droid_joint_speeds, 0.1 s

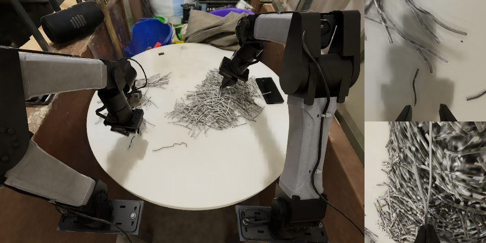R joints 7 126 104 -59 -19 23, 450 -115 71, 10 35 -93, -24 -90 -37, 3. L joints -9 86 49 -51 3 -1, 238 190 51, 2 -5 -100, -13 -99 4, 32. Camera -84 -2 549, 60 5 -80, 5 -100 -3

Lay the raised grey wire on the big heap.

[-0.02, 0.03, 0.06, -0.02, -0.04, -0.05, 1.00, -0.01, -0.01, 0.01, 0.01, -0.01, 0.04, 0.64]
